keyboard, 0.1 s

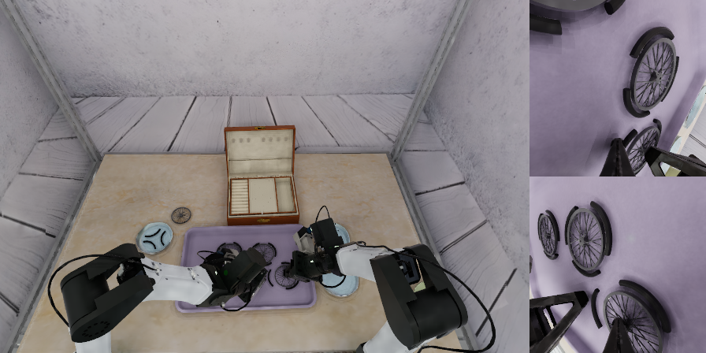R 71 846 379, -63 77 14, 78 63 6, 0. L 1 853 374, 45 76 47, 53 -65 54, 0. Camera 869, 1 75 66, 100 -1 0

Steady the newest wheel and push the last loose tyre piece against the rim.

L> d3 w1
